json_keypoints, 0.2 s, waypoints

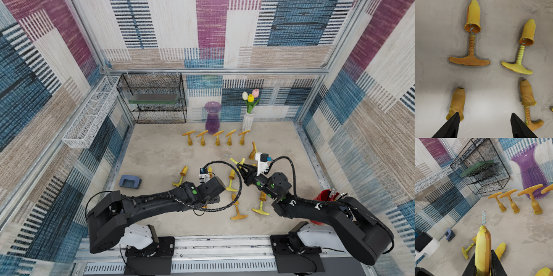R 285 -85 193, 72 69 -3, 57 -61 -55, 12. L 193 48 102, 45 -24 -86, -1 -97 26, 54. Camera -113 60 883, 63 0 -78, -1 -100 -1
{"right": {"points": [199.1, -168.5, 196.2, 276.2, -75.4, 201.8, 294.6, -95.0, 184.1]}, "left": {"points": [139.5, 76.6, 205.3, 193.0, 12.7, 111.4, 193.8, 83.9, 92.3]}}

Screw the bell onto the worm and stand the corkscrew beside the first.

{"right": {"points": [199.1, -168.5, 196.3, 279.7, -79.1, 198.6, 291.1, -91.3, 187.6]}, "left": {"points": [116.2, 89.3, 177.2, 161.5, 44.3, 69.2, 174.8, 116.6, 69.6]}}
